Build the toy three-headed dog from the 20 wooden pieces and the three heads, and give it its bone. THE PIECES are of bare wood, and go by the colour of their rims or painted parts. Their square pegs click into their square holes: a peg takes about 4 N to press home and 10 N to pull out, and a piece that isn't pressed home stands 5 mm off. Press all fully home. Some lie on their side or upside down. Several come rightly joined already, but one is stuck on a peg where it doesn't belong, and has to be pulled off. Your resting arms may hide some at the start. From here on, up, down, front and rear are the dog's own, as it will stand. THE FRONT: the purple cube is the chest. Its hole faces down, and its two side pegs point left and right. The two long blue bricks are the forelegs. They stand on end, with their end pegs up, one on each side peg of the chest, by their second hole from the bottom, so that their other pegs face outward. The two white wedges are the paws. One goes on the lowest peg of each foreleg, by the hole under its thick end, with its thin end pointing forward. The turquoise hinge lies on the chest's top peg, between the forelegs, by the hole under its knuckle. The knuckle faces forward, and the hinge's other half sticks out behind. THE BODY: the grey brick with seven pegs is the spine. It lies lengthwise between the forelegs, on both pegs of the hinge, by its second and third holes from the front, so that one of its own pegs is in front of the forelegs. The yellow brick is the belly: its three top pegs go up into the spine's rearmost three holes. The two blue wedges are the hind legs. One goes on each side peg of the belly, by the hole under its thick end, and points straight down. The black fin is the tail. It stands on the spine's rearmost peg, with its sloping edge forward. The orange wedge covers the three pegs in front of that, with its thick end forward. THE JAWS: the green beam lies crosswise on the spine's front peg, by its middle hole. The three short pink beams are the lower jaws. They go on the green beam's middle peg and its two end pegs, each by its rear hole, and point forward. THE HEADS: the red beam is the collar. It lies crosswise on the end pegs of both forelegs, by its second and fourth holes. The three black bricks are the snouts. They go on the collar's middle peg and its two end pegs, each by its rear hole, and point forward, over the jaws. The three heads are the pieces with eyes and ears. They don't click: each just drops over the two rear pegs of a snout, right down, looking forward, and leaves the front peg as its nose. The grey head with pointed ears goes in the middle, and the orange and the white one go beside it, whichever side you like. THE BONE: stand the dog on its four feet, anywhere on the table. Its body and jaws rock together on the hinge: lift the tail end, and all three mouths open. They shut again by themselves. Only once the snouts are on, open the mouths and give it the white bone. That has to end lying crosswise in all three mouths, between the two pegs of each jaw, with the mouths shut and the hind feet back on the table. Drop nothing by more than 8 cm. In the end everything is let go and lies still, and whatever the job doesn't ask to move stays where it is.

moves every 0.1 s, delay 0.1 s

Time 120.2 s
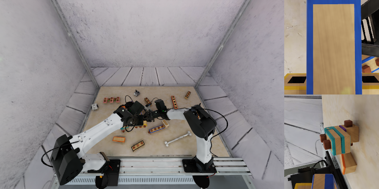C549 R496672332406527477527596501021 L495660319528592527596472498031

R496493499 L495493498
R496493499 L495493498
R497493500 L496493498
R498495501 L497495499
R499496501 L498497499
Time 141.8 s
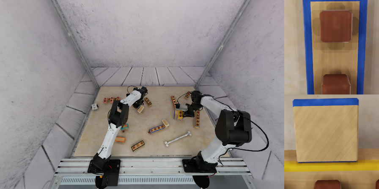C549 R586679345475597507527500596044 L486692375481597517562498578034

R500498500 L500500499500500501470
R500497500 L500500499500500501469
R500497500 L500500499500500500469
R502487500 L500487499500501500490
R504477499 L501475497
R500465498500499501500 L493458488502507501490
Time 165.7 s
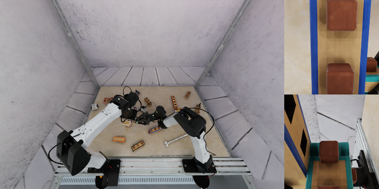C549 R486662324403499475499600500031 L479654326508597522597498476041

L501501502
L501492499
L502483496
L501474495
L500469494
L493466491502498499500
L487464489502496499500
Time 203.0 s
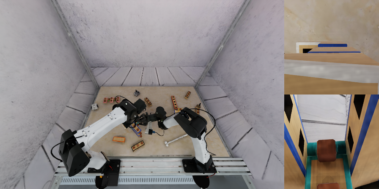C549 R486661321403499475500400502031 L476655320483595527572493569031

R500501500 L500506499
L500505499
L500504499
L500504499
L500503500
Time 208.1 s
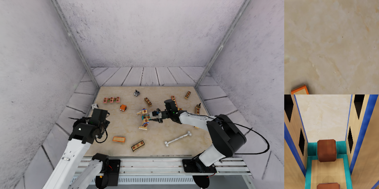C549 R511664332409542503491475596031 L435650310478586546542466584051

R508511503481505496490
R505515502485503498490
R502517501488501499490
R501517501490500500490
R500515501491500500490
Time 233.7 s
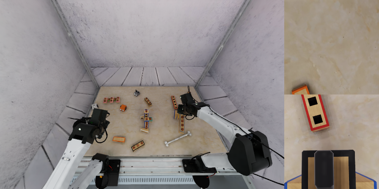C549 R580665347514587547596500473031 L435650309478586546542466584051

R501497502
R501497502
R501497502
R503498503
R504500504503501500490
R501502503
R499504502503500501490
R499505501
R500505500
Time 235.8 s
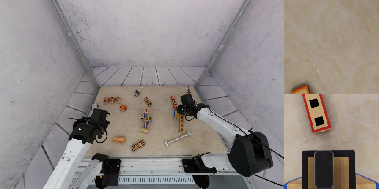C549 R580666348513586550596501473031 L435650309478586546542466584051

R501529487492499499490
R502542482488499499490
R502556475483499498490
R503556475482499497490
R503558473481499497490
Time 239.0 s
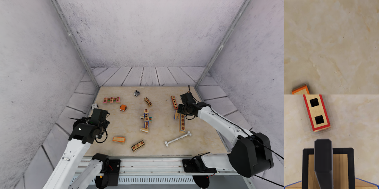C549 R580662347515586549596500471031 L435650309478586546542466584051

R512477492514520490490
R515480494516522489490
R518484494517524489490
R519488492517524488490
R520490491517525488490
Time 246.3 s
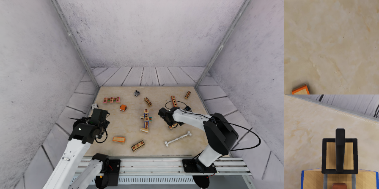C549 R583662337578541547551501414057 L435650309478586546542466584051

R496471491483484492500
R497477494481481491500
R497484495480480490500
R495490497479478489500
R493492500480478490500
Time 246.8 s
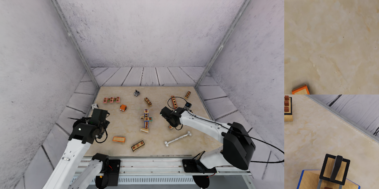C549 R582651334571542556568479429057 L435650309478586546542466584051

R492493501480478491500
R492493502481478491500
R492495502481478491500
R492496502481478492500
R491497502481477492500
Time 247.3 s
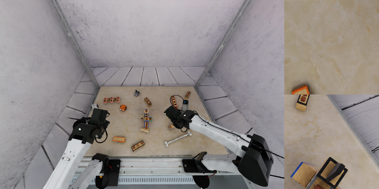C549 R581647333562546563578459453057 L435650309478586546542466584051

R490498502481477493500
R491499502481477493500
R491499503482477493500
R490500503482477493500
R489500502482477494500
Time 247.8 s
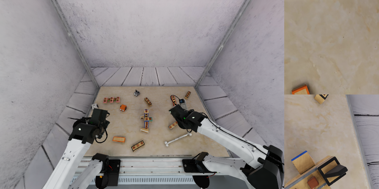C549 R580644333550555567580441489057 L435650309478586546542466584051

R489501502483476494500
R488500503483476495500
R488498503484476495500
R487498504484476496500
R486498504484476496500
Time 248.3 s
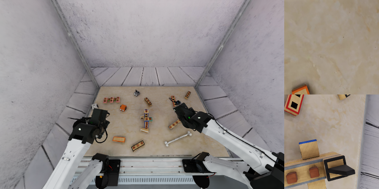C549 R579646332541564565572433521057 L435650309478586546542466584051

R487498503484476496500
R487499502484476496500
R487500501483475496500
R487502501483475496500
R486504501483475495500
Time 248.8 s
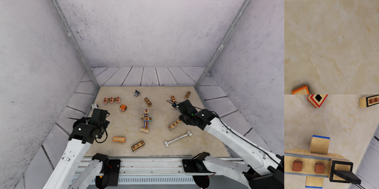C549 R578646332531574560556435551057 L435650309478586546542466584051

R486506501483475495500
R486507500482476495500
R487507500482476496500
R487508500483476496500
R488510500483476496500
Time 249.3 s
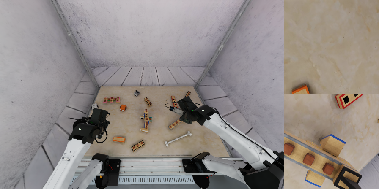C549 R576649331525583550532444577057 L435650309478586546542466584051

R488511499482476495500
R488511500482476496500
R488511499482476496500
R489513499482477496500
R489514498482477496500
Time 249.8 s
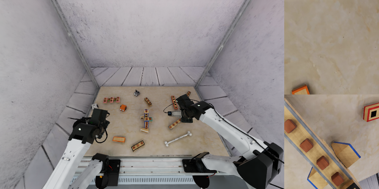C549 R574654331522590538504461592057 L435650309478586546542466584051

R490515498482477496500
R491516497482477496500
R491514498485480497500
R490513498487483498500
R490511498488486499500
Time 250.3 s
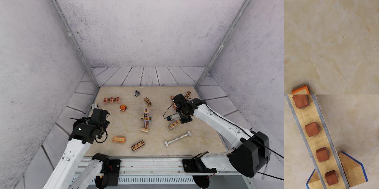C549 R573660330524594526477480595057 L435650309478586546542466584051

R490510498489487500500
R490511498490488500500
R491512497490489501500
R491512497491491501500
R492512497491492501500
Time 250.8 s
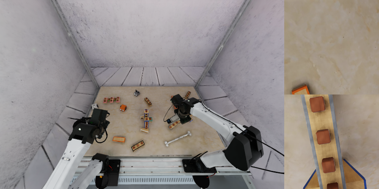C549 R573664330526595520463491592057 L435650309478586546542466584051

R492512497491493501500
R492513497492493501500
R491512497492494502500
R491509497494495503500
R491507497495497503500
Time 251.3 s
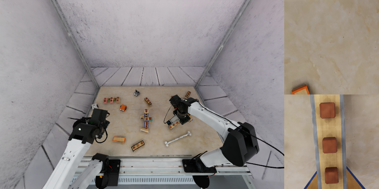C549 R573667330527595516456498590057 L435650309478586546542466584051

R492506497496498503500
R492506497496499503500
R492506497496499503500
R492506497496499504500
R493504498497499503500
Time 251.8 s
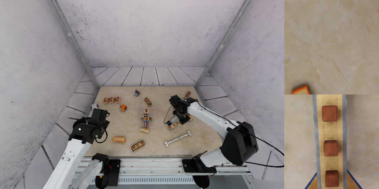C549 R572667329527595515455499589057 L435650309478586546542466584051

R495502498498499503500
R496500499
R498500500
hold
hold
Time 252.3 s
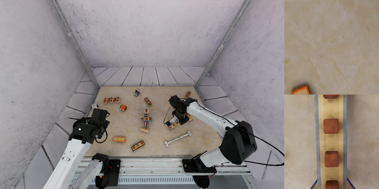C549 R570668329524596512454500589057 L435650309478586546542466584051

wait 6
R502504501
R504510502500501500500
R506518503
R507524502
R507521501
R506518502
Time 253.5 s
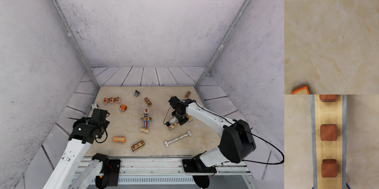C549 R571672329524596512454500589057 L435650309478586546542466584051

R505516502
R506517501
R505514500
R505512500
R505512500
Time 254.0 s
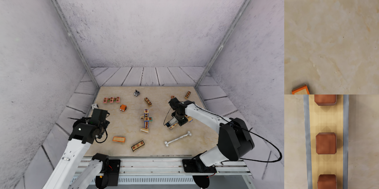C549 R572677331524596513453500588057 L435650309478586546542466584051

R506513499
R506514499
R505513498
R505510498
R504508497
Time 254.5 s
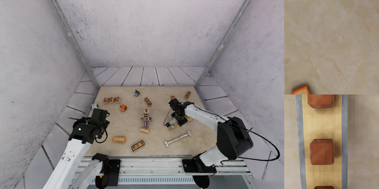C549 R572680331524596513453499588057 L435650309478586546542466584051

R504506497
R504506496
R504506496
R504506496
R504504496
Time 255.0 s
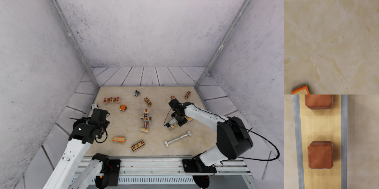C549 R573681331523596513453499588057 L435650309478586546542466584051

R502502498
hold
hold
hold
R500500500500500500460 L500500500500500500506
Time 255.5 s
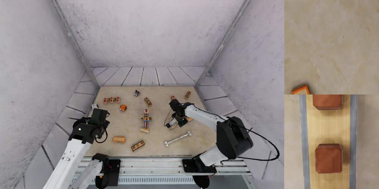C549 R573681331524596512454500589057 L435650309478586546542466584051

R500500500500500500460 L500500500500500500506
R500500500500500500461
R500500500500500500470
R500500499500500500470
R500500499500500500470
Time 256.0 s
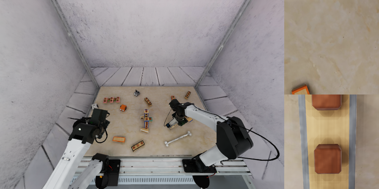C549 R573681331524596513454500589031 L435650309478586546542466584056

R499491500 L508512496496497499500
R497482500 L516525492492493499500
R496477500501501501490 L518530490490492499500
R488466504502503504490 L517535488487490499500
R482458509504505506490 L513533487488487500500
R478453512505507507490 L513532487489487500500
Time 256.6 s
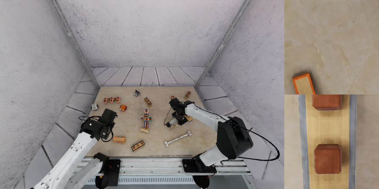C549 R572678331521597510455500589031 L442659308478591536537473589056

R473455511505509509490 L514533485489487500500
R470459507502510510490 L514533485489487500500
R469463505501511511490 L516532486489487499500
R467464503500512512490 L518533486488488498500
R467463501500512512490 L520534485488488498500
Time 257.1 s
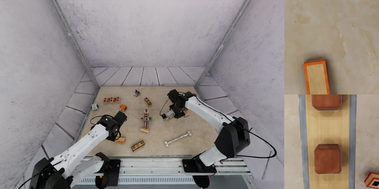C549 R560663337508599514465490593031 L448672304474595519525488596056

R466462500500512513490 L520534484488488498500
R466461499499513513490 L514524486491491498500
R466461496498513513490 L508513489494494498500
R467462495497512513490 L503505492497496498500
R463468492496512513490 L501504491497498500500
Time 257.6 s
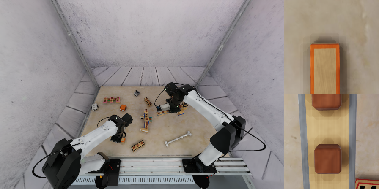C549 R547649339494599514480485597031 L454680302474596507515496599056

R459475490494512513490 L500504491496499500500
R457480489493511513490 L499503491496500501500
R455489488492510512490 L498503492496500501500
R457494489492509510490 L498502493497500501500
R461497490493507509490 L497502494497500501500
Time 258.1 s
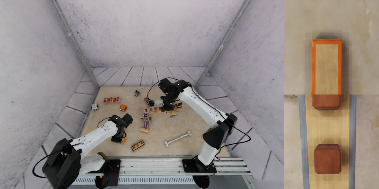C549 R533644337482598507492491599031 L454681302475597507513497599056

R465497492494506508490 L497501495
R476494495497505507490 L498500497
R481495497499504506490 L499500498
R484497498500503505490
R483500498500503505490
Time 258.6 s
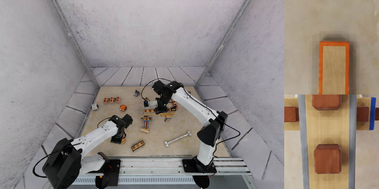C549 R524646334478598500498499600031 L454681300474597504513499599056

R484502498500502505490
R485503498500502504490
R485502499500501504490
R485502500501501504490
R485503499500501504490
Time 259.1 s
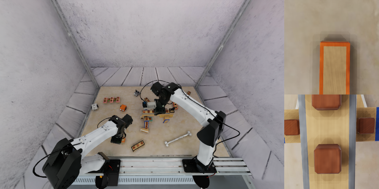C549 R521649333477597499500501600031 L454681300474597504513499599056

R488501499501501504490
R489498500501501504490
R490496500501501504490
R491493500502500504490
R491494500501500504490
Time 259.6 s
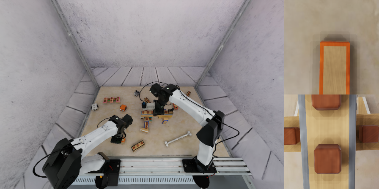C549 R520651333476597498501502600031 L454681300474597504513499599056

R492494500501500503490
R493494500501500503490
R494494500
R496494501
R498495502
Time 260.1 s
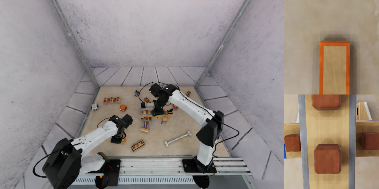C549 R519651332474597498501502600031 L454681300474597504513499599056

R499495502
R499497501
R500498501
hold
hold
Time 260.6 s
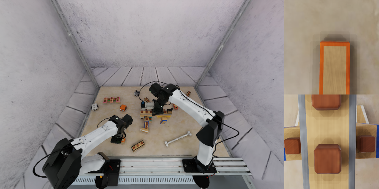C549 R518650333473596499501501600031 L454681300474597504513499599056

hold
R501502500501499500490
R501505501502498500490
R501507500
R502508499
R503504499
R503500499
R503500498
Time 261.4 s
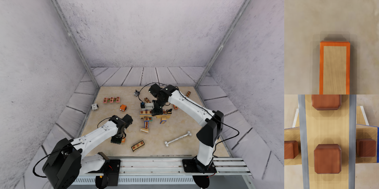C549 R517652333473596500501501600031 L454681300474597504513499599056

R503500498
R503500498
R503499498
R503497499
R502497499
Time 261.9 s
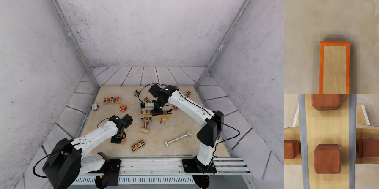C549 R518652333473596500499500600031 L454681300474597504513499599056

R501498500
hold
R501502500
R501502500
hold
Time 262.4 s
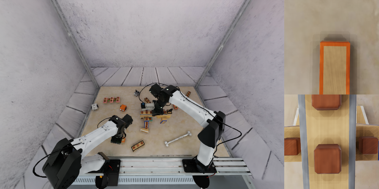C549 R518651333473596500499499600031 L454681300474597504513499599056

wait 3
R500501501
R500502501
R500502501
R500502501
R500502501
R500502501
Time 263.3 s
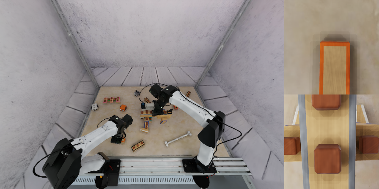C549 R518652333473596501499499600031 L454681300474597504513499599056

R500502500
hold
hold
R500501500
R500502500
hold
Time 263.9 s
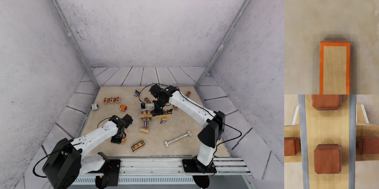C549 R518652333473596500499499600031 L454681300474597504513499599056

hold
R500500501
R500501500
R500502500
R500505500
R500507500
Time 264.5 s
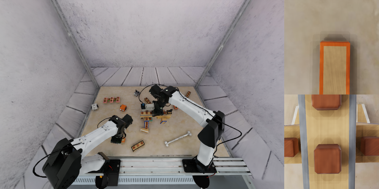C549 R518653333473596500499500600031 L454681300474597504513499599056

R500507500
R500504500
hold
R500497500
R500496500
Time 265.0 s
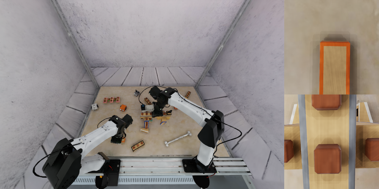C549 R518656333474596500499500600031 L454681300474597504513499599056

R500496500
R500497500
R500497500
R500497500
hold
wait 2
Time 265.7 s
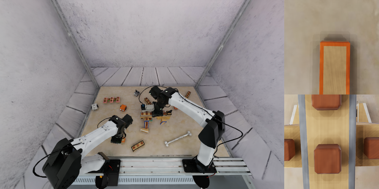C549 R518656333473596500499499600031 L454681300474597504513499599056

hold
R499507500501500500490
R499513500
R499517500
R498516501
R498514501
R498512500
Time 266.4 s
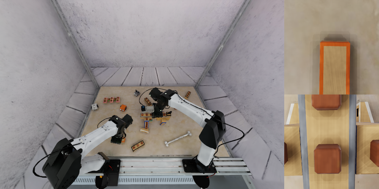C549 R518660333473596501499499600031 L454681300474597504513499599056

R498512500
R498511500
R498510500
R498508500
R498506500
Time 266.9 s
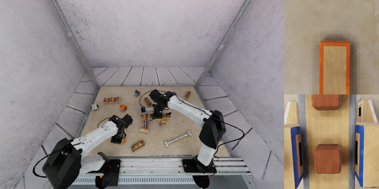C549 R518663333473596501499499600031 L454681300474597504513499599056

R498505500
R499504500
R499503500
R499503500
R499503500
R499503500
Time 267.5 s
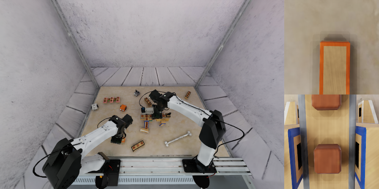C549 R518664333473596501499499600031 L454681300474597504513499599056

R499502500
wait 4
R501501500
R502502500
R502502500
R501503500
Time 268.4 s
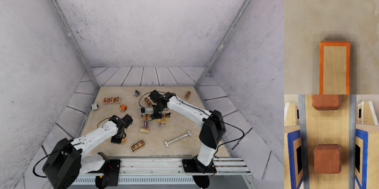C549 R518665333473596501499498600031 L454681300474597504513499599056

R501502500
R501502500
R501502500
R501502500
R501502500
hold
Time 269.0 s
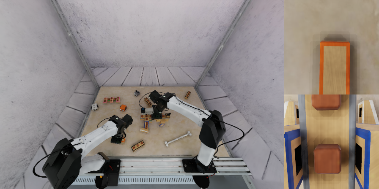C549 R518665333473596502499498600031 L454681300474597504513499599056

R501502500
hold
hold
R500501499
R500503499
R500504499
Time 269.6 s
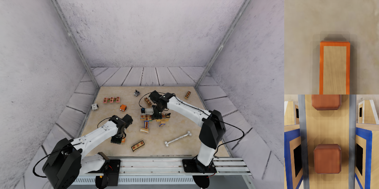C549 R518666333473596502499498600031 L454681300474597504513499599056

R500505500
R500507500
R500506500
R500504500
R500504500
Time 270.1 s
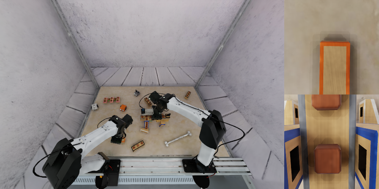C549 R518667333473596502499498600031 L454681300474597504513499599056

R500504500
R500504500
R500504500
R500504499
R500504499
R500504500
R500504500
R500504500
R500504499
R500503499
R504516497497500496490 L499502501
R508529495496500494490 L498504501500501500500
R511541493494500491490 L497507502
